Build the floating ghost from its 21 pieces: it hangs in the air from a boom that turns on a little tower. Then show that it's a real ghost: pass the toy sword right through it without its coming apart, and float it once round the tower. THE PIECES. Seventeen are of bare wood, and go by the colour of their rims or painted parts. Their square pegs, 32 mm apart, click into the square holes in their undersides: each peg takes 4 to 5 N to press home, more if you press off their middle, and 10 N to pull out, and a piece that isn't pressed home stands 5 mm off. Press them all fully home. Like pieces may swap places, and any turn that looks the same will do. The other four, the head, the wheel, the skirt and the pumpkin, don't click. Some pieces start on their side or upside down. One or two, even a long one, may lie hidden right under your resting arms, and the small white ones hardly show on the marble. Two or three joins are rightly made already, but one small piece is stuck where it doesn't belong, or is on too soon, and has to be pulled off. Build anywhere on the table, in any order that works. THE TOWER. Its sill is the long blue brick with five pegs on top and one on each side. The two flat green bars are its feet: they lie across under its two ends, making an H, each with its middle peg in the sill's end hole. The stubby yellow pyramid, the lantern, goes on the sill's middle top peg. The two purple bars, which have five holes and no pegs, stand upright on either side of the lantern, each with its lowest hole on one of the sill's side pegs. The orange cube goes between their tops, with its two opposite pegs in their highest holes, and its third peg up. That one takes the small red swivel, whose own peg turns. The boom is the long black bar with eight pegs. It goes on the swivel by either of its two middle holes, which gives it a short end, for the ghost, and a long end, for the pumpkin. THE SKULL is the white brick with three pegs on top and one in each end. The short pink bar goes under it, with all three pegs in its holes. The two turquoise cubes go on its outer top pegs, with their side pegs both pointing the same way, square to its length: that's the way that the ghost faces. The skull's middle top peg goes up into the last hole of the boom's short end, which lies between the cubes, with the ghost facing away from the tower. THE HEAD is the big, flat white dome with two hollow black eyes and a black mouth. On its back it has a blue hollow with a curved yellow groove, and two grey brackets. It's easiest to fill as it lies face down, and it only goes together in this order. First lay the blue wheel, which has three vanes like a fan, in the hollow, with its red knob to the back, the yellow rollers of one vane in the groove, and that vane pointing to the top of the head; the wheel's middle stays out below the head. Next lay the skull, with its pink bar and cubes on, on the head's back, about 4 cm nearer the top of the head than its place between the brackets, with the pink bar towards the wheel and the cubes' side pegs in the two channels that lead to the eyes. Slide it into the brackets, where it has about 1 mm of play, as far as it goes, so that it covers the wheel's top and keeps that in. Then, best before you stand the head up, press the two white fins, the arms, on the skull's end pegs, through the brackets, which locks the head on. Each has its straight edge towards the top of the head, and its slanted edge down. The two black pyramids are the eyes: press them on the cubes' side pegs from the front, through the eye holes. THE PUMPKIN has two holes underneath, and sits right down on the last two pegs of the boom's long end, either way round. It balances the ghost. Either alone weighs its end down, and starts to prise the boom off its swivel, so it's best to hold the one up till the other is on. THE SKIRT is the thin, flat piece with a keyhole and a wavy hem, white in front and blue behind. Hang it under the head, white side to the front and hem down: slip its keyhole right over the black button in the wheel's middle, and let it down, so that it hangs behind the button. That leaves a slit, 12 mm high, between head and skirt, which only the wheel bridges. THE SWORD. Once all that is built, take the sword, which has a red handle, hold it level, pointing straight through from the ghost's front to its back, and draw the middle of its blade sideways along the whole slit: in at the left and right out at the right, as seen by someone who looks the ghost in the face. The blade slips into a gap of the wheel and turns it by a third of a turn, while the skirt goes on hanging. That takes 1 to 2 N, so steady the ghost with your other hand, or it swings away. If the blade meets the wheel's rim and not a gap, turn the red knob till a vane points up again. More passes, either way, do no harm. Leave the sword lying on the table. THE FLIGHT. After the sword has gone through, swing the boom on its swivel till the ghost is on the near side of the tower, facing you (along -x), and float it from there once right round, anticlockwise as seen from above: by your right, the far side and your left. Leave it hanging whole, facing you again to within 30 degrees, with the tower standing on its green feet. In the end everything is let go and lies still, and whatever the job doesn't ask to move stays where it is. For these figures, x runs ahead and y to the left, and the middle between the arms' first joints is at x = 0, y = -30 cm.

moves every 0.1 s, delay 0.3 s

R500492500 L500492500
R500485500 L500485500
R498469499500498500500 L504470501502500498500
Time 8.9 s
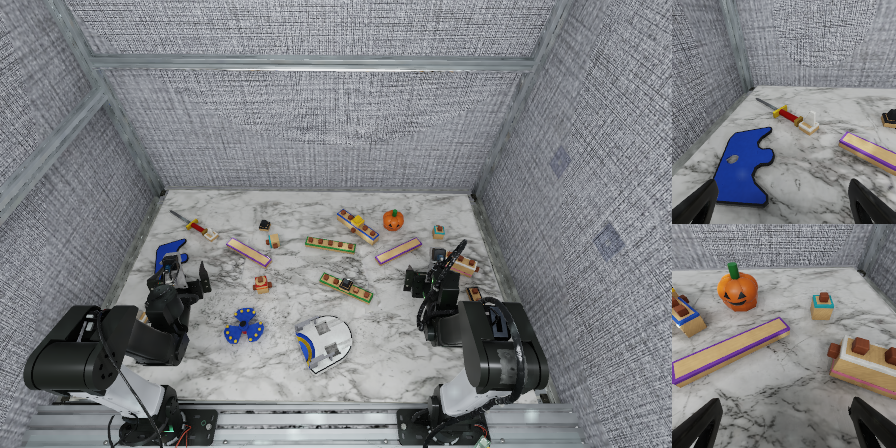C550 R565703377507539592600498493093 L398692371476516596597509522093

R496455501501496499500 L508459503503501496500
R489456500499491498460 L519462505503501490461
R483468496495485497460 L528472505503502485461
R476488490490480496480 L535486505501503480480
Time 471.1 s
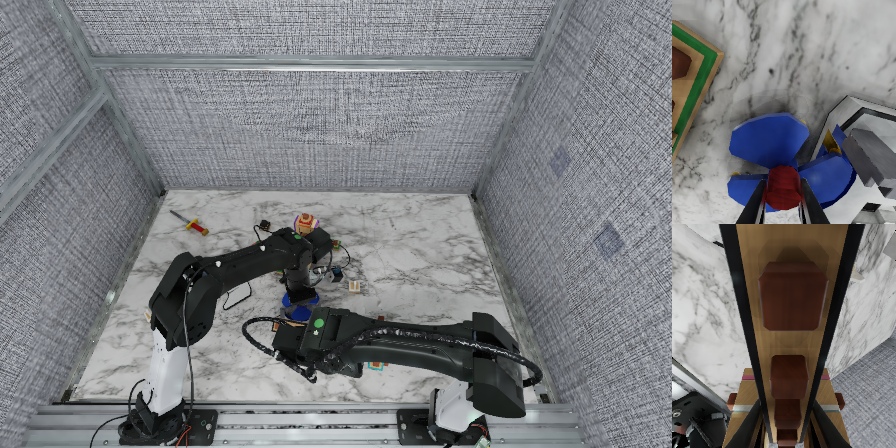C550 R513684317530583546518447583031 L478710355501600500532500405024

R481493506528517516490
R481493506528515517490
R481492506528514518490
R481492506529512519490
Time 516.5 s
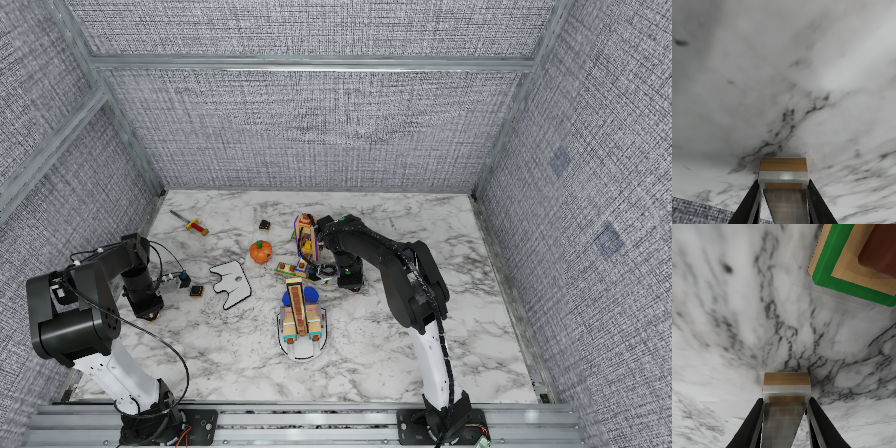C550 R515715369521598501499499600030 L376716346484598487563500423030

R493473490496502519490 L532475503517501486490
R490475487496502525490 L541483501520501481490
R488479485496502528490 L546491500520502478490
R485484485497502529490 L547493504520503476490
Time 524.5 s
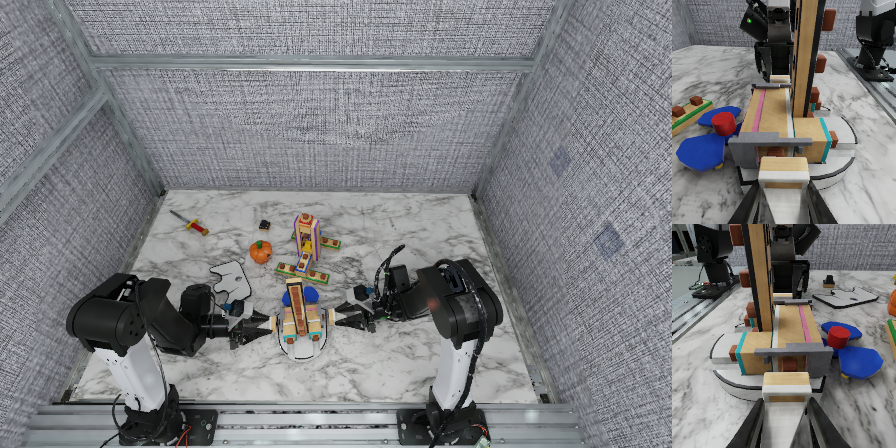C550 R500708342403520488488500599030 L460707336598519510510500401030

L500500502
L500500502
L500499502
L500499502
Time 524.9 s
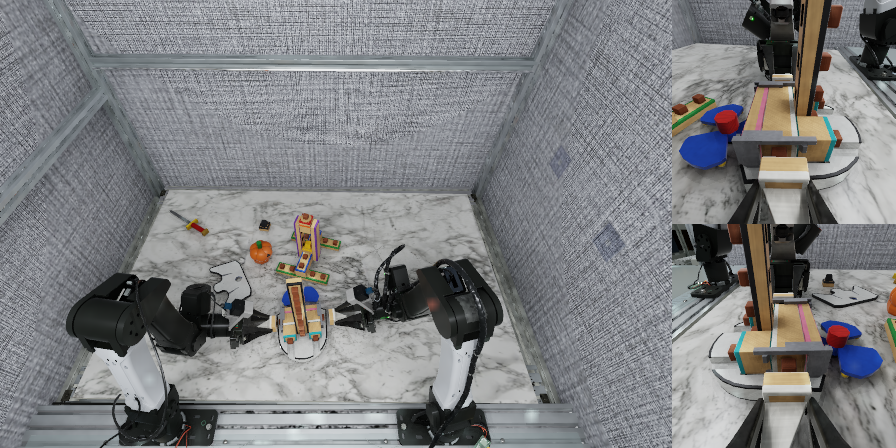C550 R500708342403520488488500599030 L460708337597520511511500401030

L501499502
L500499502
L500499502
L500499502
L500499502
L500499502
L500499502
L501499502
R499501500 L501500502
R497501500 L501501502
R495501500 L501500503501499501490
R494501499500499499490 L501500504
R495501498 L501500503
R497500498 L501499503
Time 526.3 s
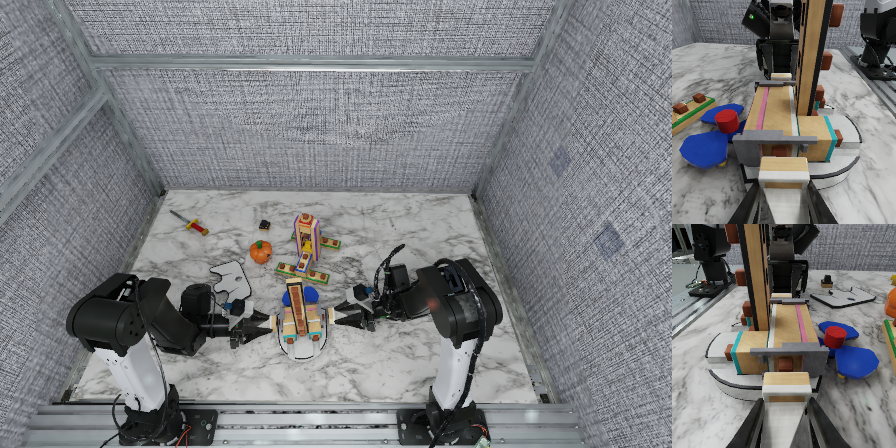C550 R500708343403520489488499599030 L460708337597520511511500401030

R498500499 L501499502
L501498502
R499499498 L501498502
R499499498 L501498502
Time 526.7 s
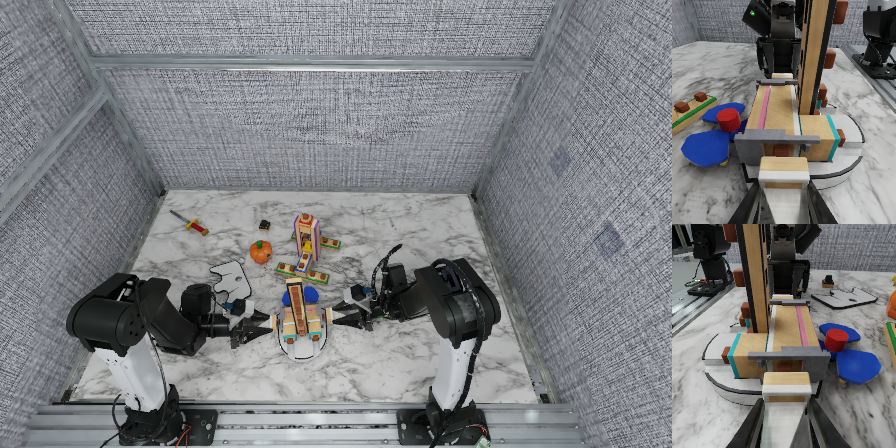C550 R499709343403521488488498599030 L460708337597521512512500401030

R499500498 L501498502
R499500498 L501498502
R499500498 L501498502
R499499498 L501498502
R499499498 L501498502
R499499498 L501498502
R499500498 L501498502
R499499498 L500498502
R499499498 L500498502
L500498502
L500498502
L500498502
L500498502
L500498502
L500498502
L500498502
L501498502
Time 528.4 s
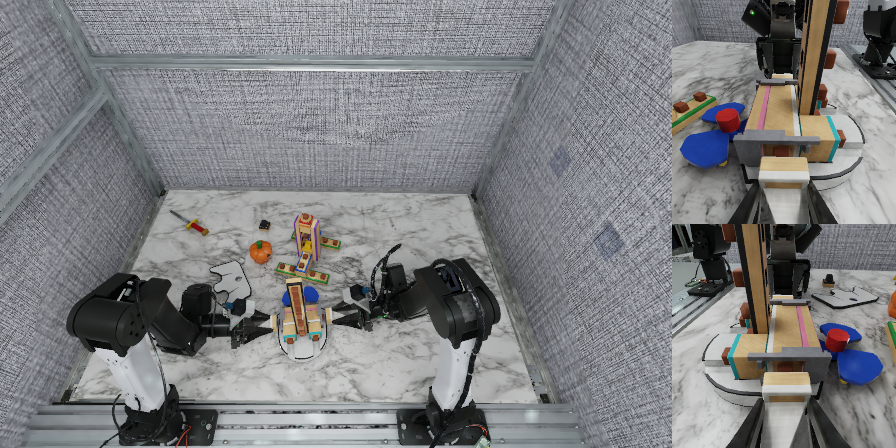C550 R498709342403521488487499599030 L460708337597521512512499401030

L500498502
L500499501
hold
hold
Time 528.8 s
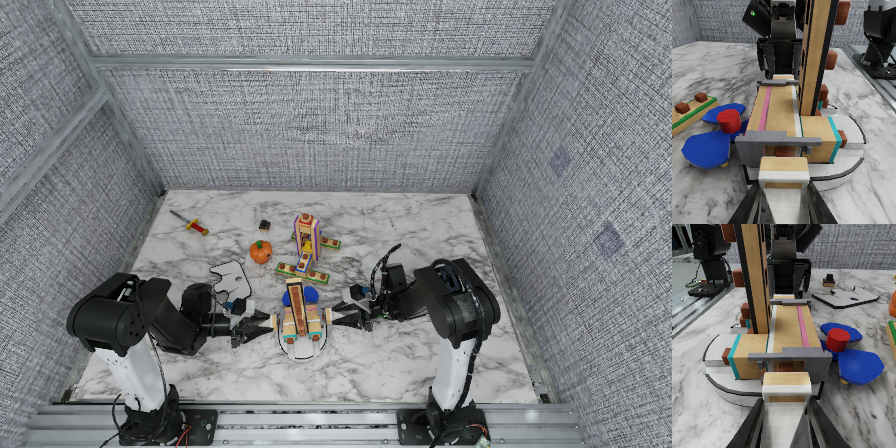C550 R498709342403521488487500599030 L460708338597521512512500401030

hold
R500500500 L501501500
R499501500 L501502500499500500490
R498502500 L502503500
R497502500501500499490 L502503500499501501490
R497502500 L503503501
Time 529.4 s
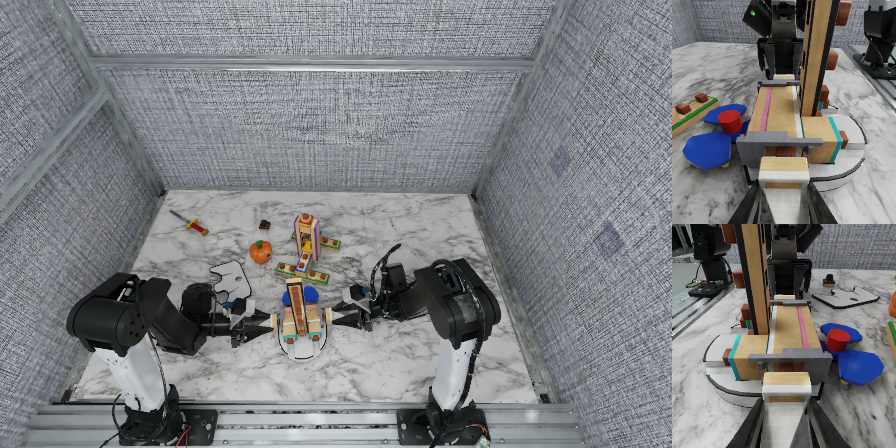C550 R498708342403521488487500599030 L460708338597521512512500401030

R497501500 L503504501
R497501501 L504504499
R497500501 L504504498
R497500500 L503504499
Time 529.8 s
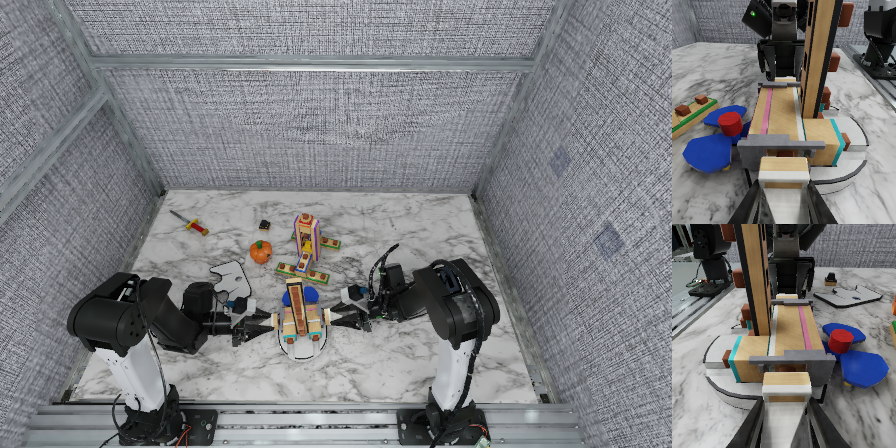C550 R497709342403522487487500599030 L461708338597521511511500401030

R498499499 L502504499
L501504499
L501504499
L501504499
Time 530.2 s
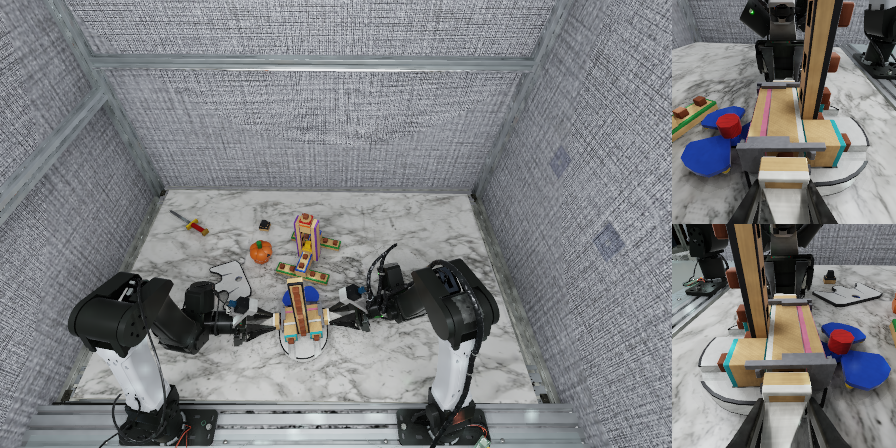C550 R497709342404523488488501599030 L462708338597522511511501401030

L501504499
L501504499
L501504499
L500504499
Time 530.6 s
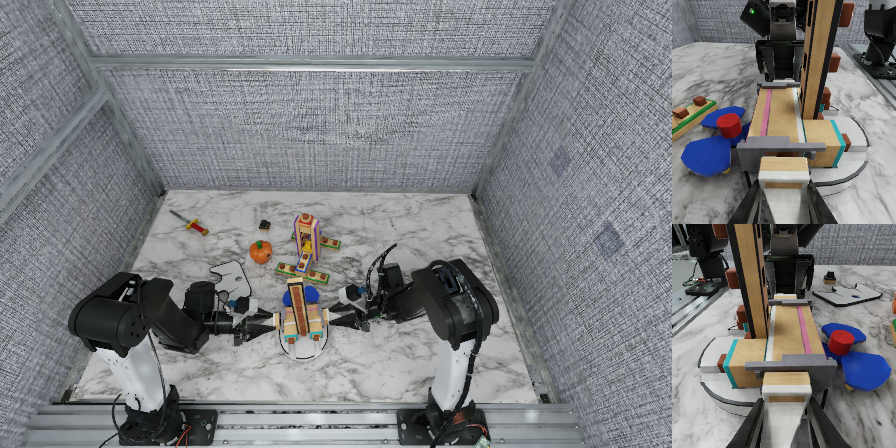C550 R497709342403523488488500599030 L462708338597522511511501401030

L500503498
L500502499
L500502499
hold
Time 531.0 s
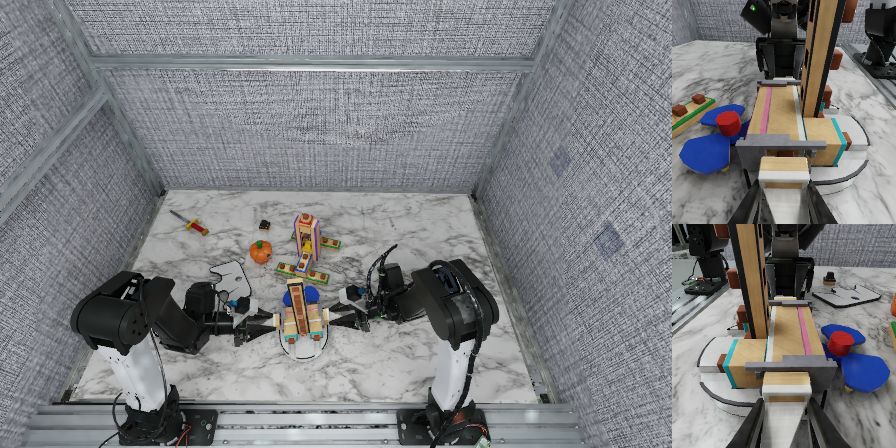C550 R497709342403523488488499599030 L462708338597522511511500401030

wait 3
L501501498500500499490
L503500497501499498490
L502499497
L502498497501499499490
L500498499
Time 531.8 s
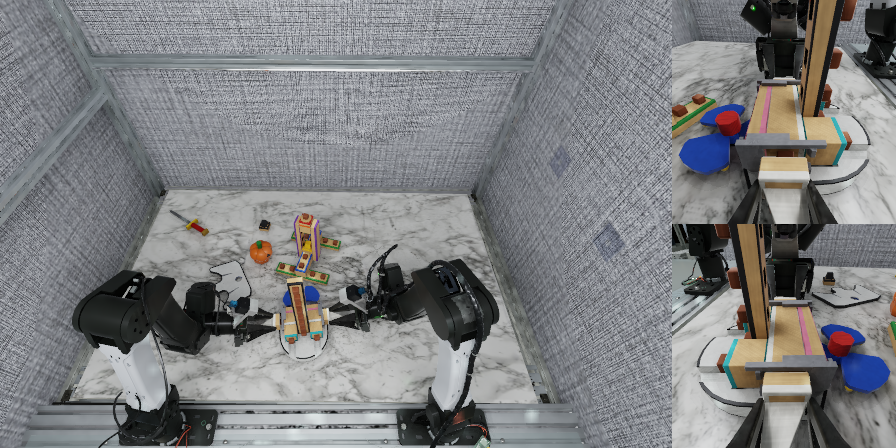C550 R497709342403523489488499599030 L462709338597521511511500401030

L499498500
L499498501
L499499502
hold
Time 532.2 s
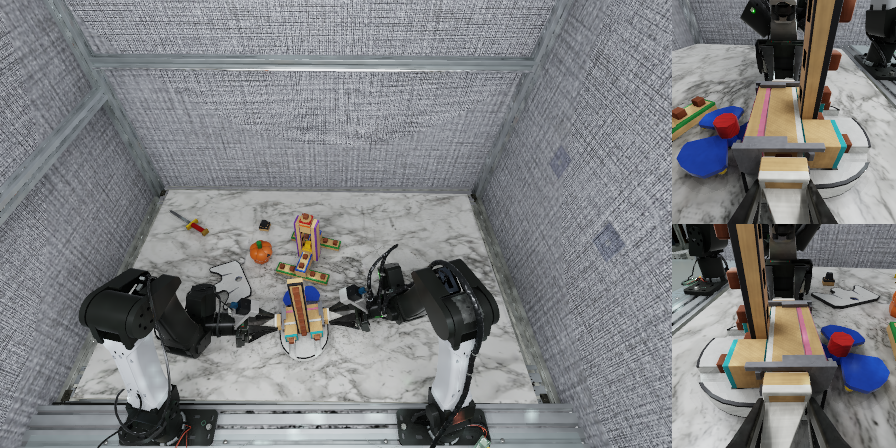C550 R497709342403523489488499599030 L463708338597520512512501401030

L500500501
L501501500
L501501499
L500500499
L500500498500501500490
L499500499
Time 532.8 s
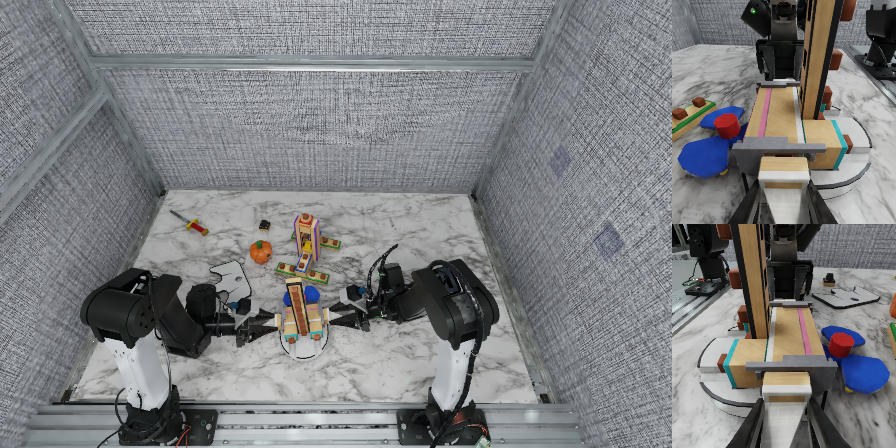C550 R497709342403523488488499599030 L463709338597520512512501401030

L499499500
L499499500
hold
hold
hold
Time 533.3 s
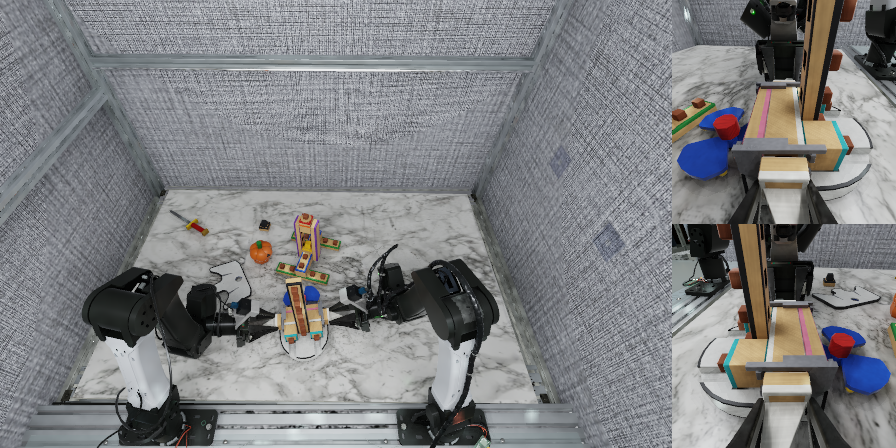C550 R497709342403522488488499599030 L463709338597520512512501401030

hold
hold
hold
hold
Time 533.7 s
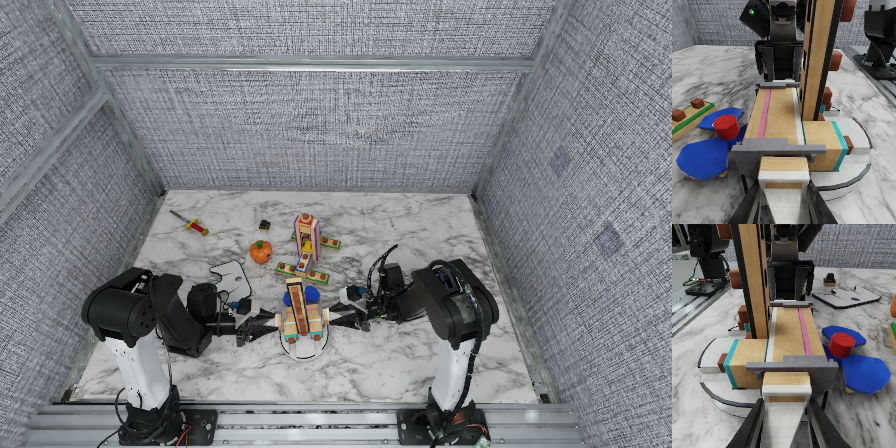C550 R497709342403522488488499599030 L463709338597520511511501401030

hold
hold
R497501500 L502499500500499500490
R495501499500501501490 L505499500
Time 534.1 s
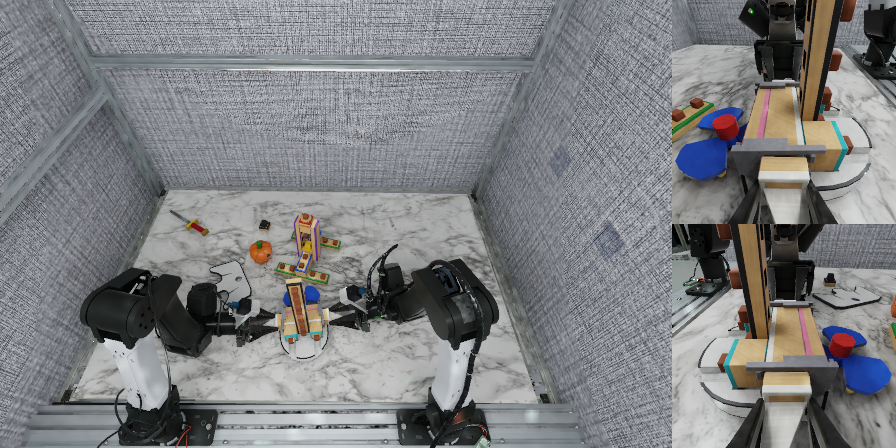C550 R497709342403522488487499599030 L463709338597520511511501401030

R494500499 L506498500
R494499498501500501490 L506498501502499499490
R493497498502499501490 L506497501503500499490
R493497497503498501490 L506496500503501498490
R493497497503498501490 L506495500504501498490
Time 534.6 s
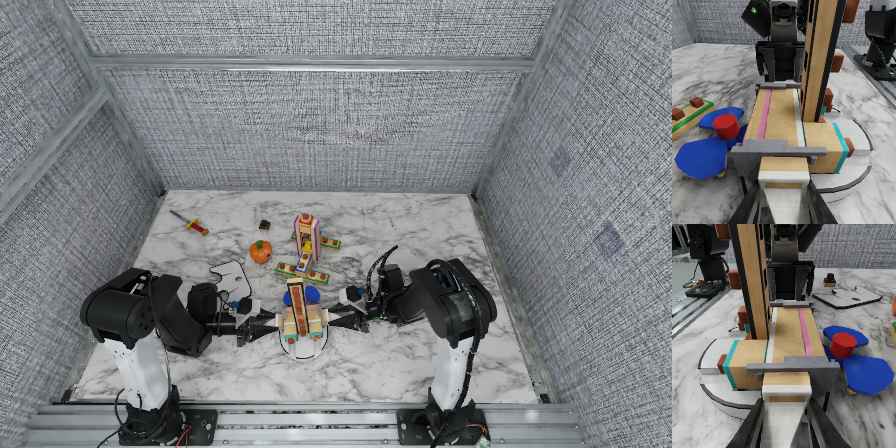C550 R496709342403521488488500599030 L464708338597520511511500401030

R494496496503497501490 L506495500504501498490
R493496496502497502490 L506495500504502498490
R493495495503496502490 L507494500505502498490
R493495495503497502490 L507494500505502498490
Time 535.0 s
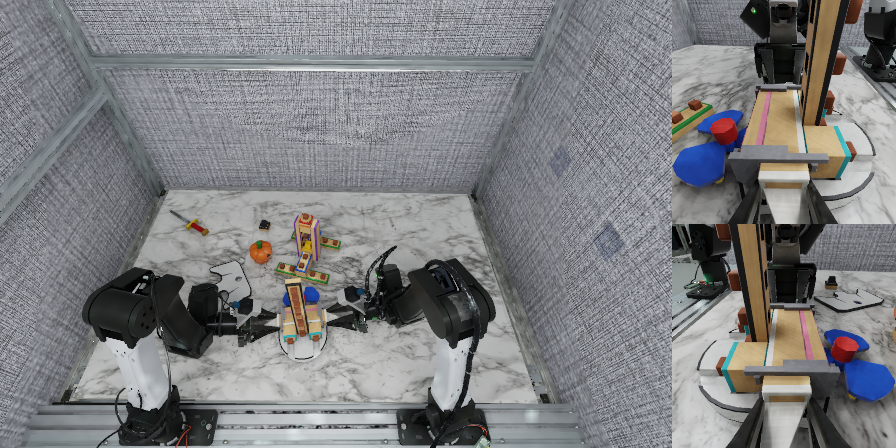C550 R495709341403521488487499599030 L464708338597520511511501401030

R493495495503497502490 L507494500505503498490
R493495495503497502490 L507494500505503498490
R493495495503496502490 L507494500505503498490
R493495494503496502490 L507494500505503498490
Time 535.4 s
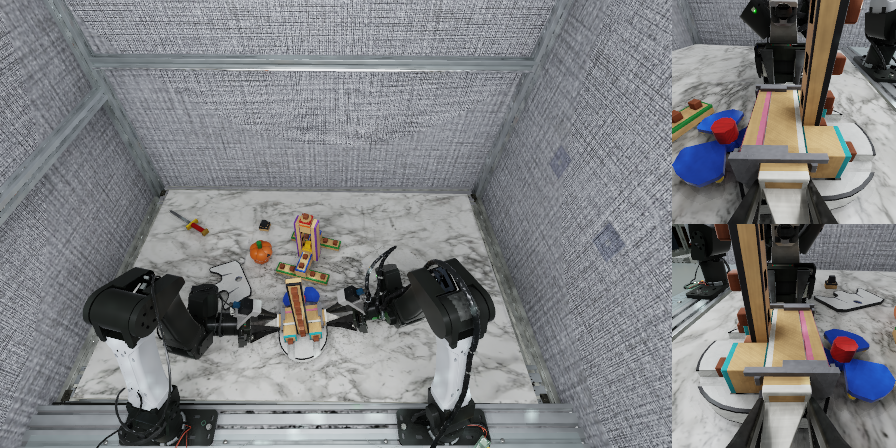C550 R495709341403521488487499599030 L465708338597520511512500401031

R493495495503496502490 L507494500505503498490
R493495495503496502490 L507494500505503498490
R493495495503496502490 L507494500505503498490
R494496495502497502490 L506494500504502498490
R495496496502497501490 L505495500504502499490
R497498497502498501490 L503497500503501499490
R499499499501499500490 L501498499501500500490
R499499499501500500515 L501498499501500500515
R500499500500500500515 L500499499501500500515
R500499500501500500513 L500498500501500500513
R501500502
R502501504 L499498499
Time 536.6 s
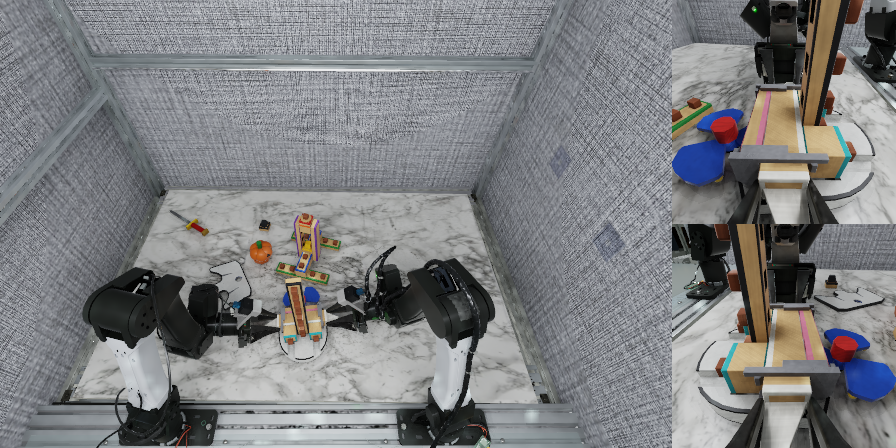C550 R495709341403521487487500599037 L465708338597520511512500401037

R504501504 L498498499
R515500506 L488497498
R525499507501502498500 L477496497
R530489507501502498500 L469495495
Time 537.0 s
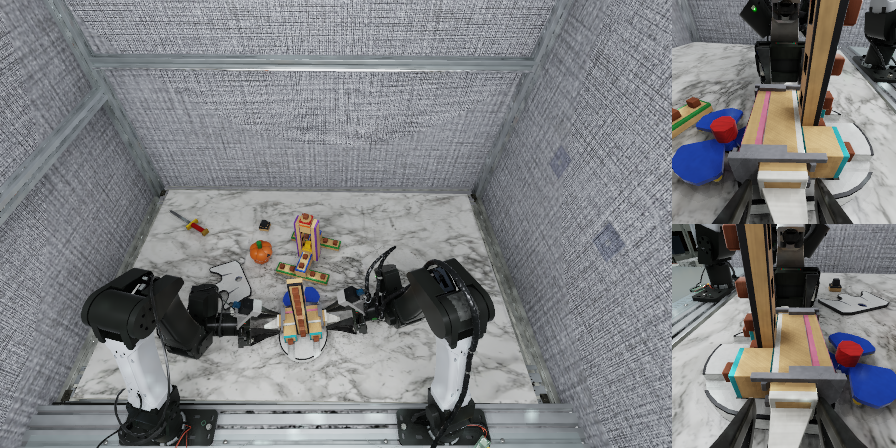C550 R495708340403520485485500599043 L464708338597521511511499401044

R529478504 L469497491
R514467493501500498505 L481500489498504499500
R502462485499500498505 L491502488497504498500
R494463482 L498503487497504498500
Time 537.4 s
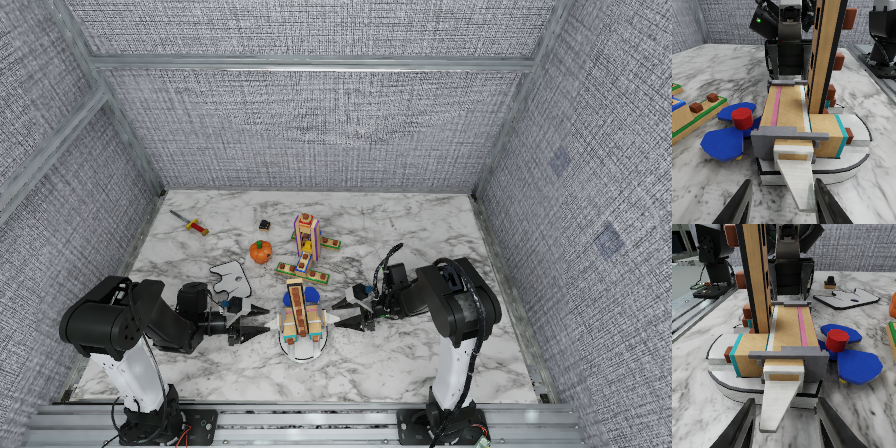C550 R501707343403520487486499599043 L457707339597521515515502401044

R486471481496501499500 L499500491498503498500
R483481484495503500500 L499498495499502498500
R483488489495504500500 L499497498500502497500
R486489499498506500500 L500495499500502497500
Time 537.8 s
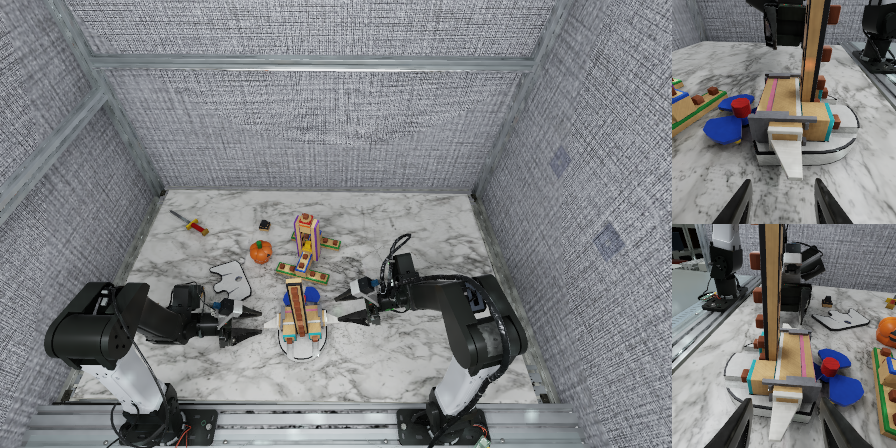C550 R501694340403519486485494599048 L453707337597522513513501401044

R488493506501508501500 L500495500500501497500
R490498508502508501500 L500496500500501497500
R491502507502508502500 L500496500500501497500
R491504510502508501500 L500496500500501497500
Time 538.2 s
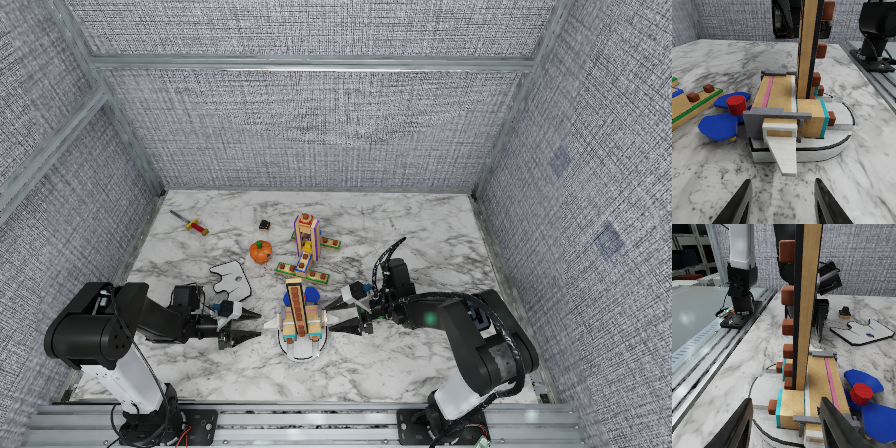C550 R496690333403515481481501598048 L453708336597522512512501401044

R492505510502508501500 L500496500
R493502511503508501500 L500496500
R494503511503508501500 L500496500
R495505510503508501500 L500497500
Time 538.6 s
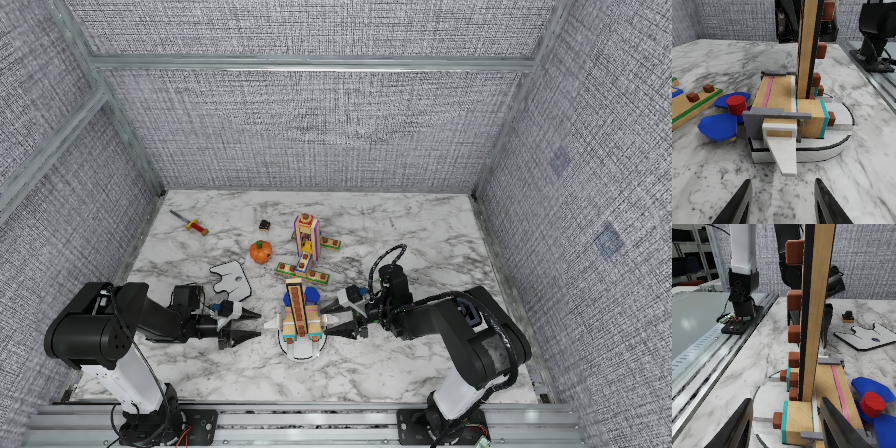C550 R493691331403512481481502598048 L453708336597522512512501401044

R497505511503508501500 L500498500
R498503511503509500500
R499500512503509500500
R499499512503508499500
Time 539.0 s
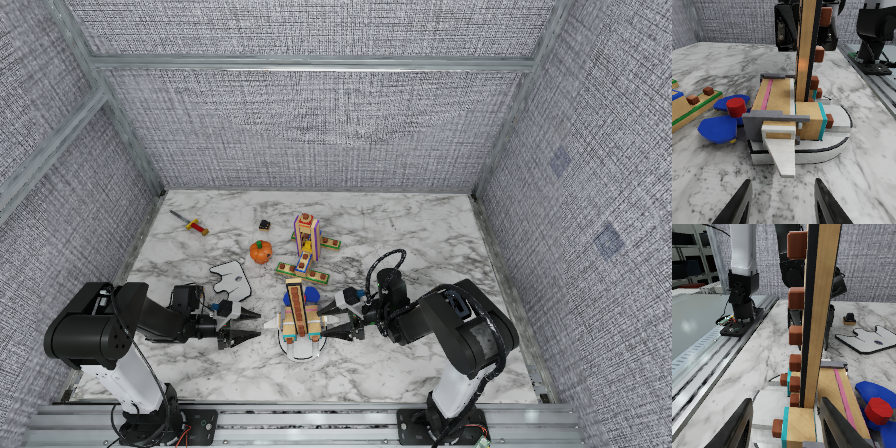C550 R491692330402510481481502598048 L453707336597521511511500401044

R500500512502508499500
R500501512502508499500
R500501512502508499500
R500502511502508498500
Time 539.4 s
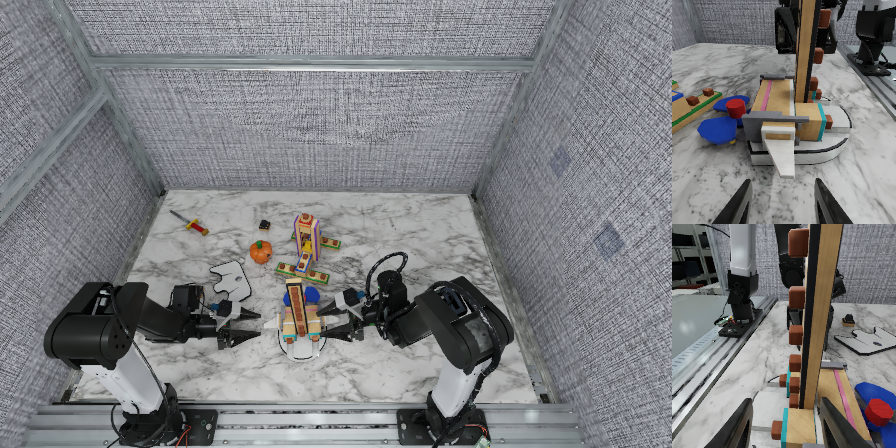C550 R491692330402509482482501598048 L453707336597520511511500401044

R500502511502508498500
R500502511501508498500
R500502511501508498500
R500502511501508498500
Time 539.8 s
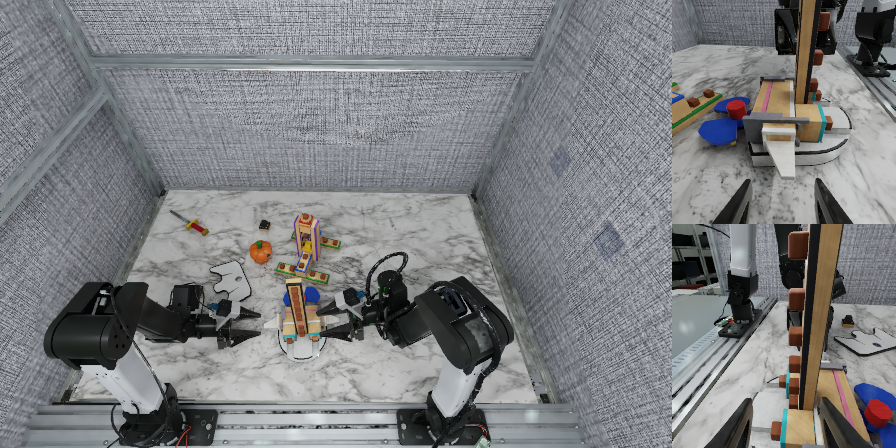C550 R491692330402509482482501598048 L453707336597520511511501401044

R500502511502508498500
R500502511502508498500
R500502510501507499500
R500502509501506499500
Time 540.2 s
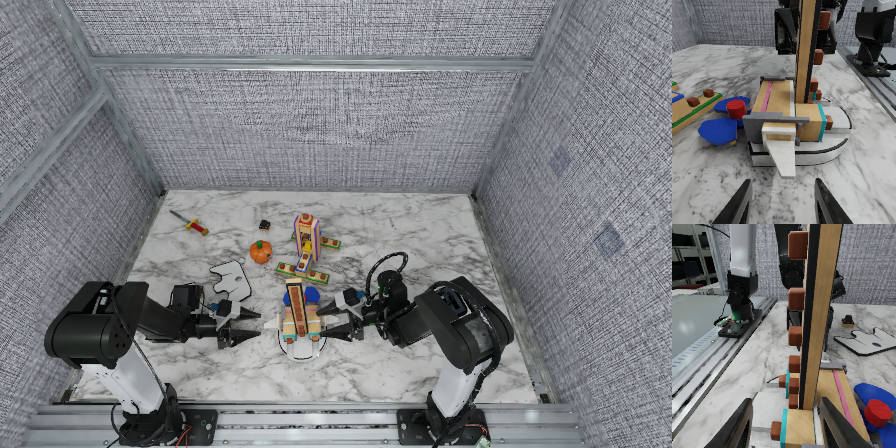C550 R491692330402509482482501598048 L453707336597520511511500401044

R500501508501506499500
R501502508501506499500
R501502508501506499500
R500502508501506499500
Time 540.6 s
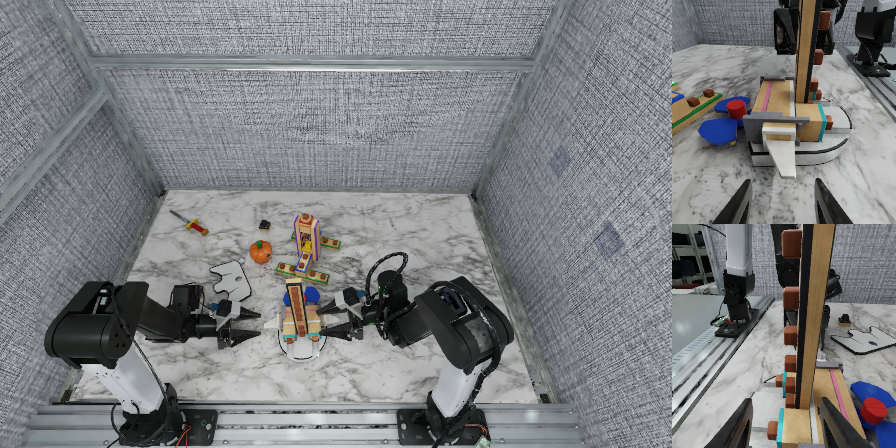C550 R491692331402509484484500599048 L453707336597520511511501401044

R500501508502506499500
R500501508502505499500
R500501508502505499500
R500501508502505499500
R500501508501505499500
R495502508501506499500
R489502508502507499500
R482503507502507499500
R480503509502508499500
R482502512502509499500
R488498515503509500500
R489496517504509501500
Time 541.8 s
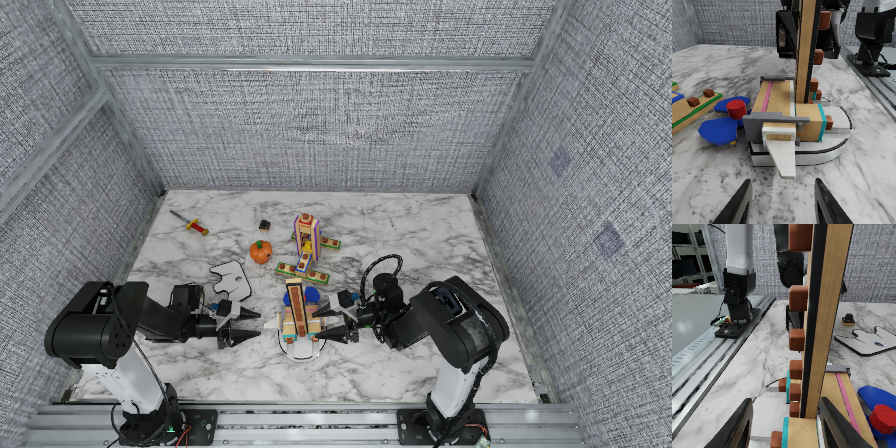C550 R487693329402510483483501599048 L453707336597520511511501401044

R488496516504508501500
R487496515504507501500
R487496515503507501500
R489496515503507501500
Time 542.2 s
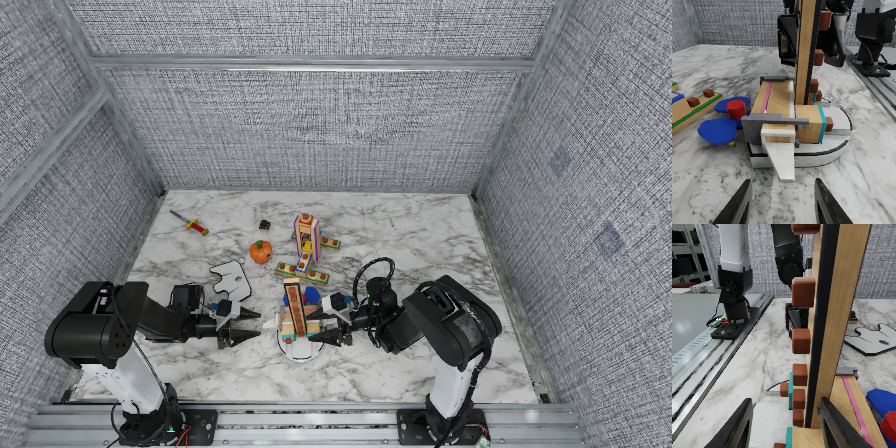C550 R484695329402511485485502599048 L453707336597520511511501401044

R489496514503507501500
R490496514503507501500
R491496514504506501500
R494496514504506501500
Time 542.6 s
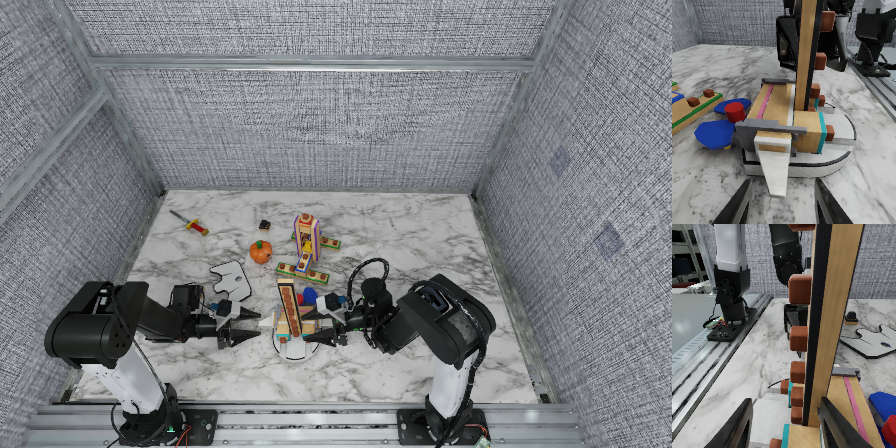C550 R481695329402512485485503599048 L453707336597520511511501401044

R495496514503506501500
R496496513503506501500
R496496513503506501500
R496496513503506501500
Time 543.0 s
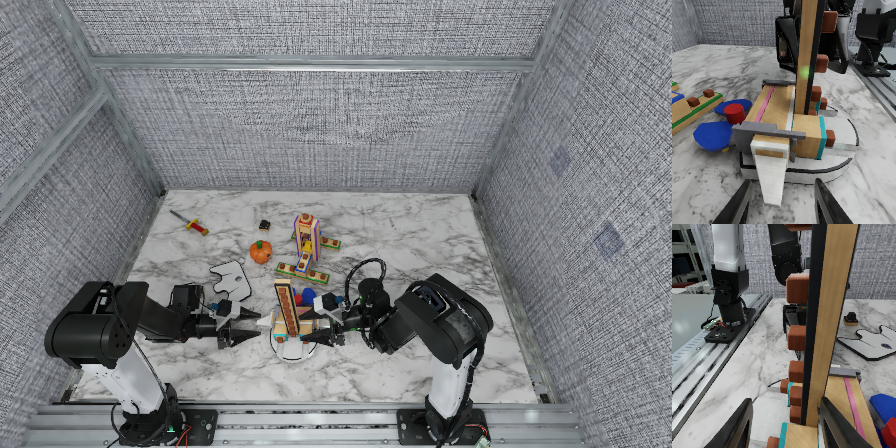C550 R480695329402512485486502599048 L453707336597520511511501401044

R496496513503506501500
R496496513503506501500
R497496512503505501500
R498497509503504501500
R499498505502502501500
R500499503
hold
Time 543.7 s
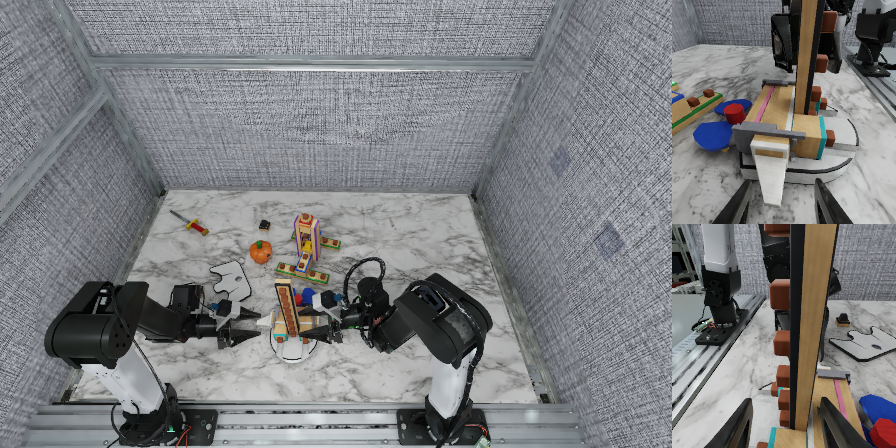C550 R479694331401512489489501599048 L453707336597520511511501401044

R500499501
hold
hold
hold
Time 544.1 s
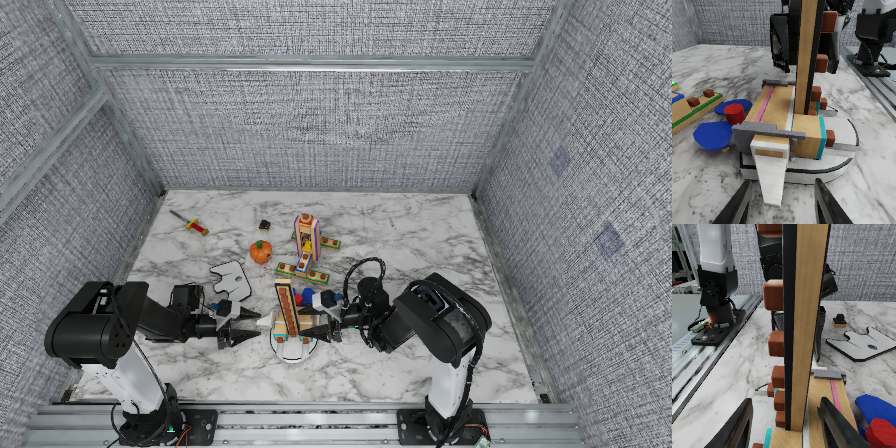C550 R479694332401511490490500600048 L453707336597520511511501401044

hold
hold
hold
hold
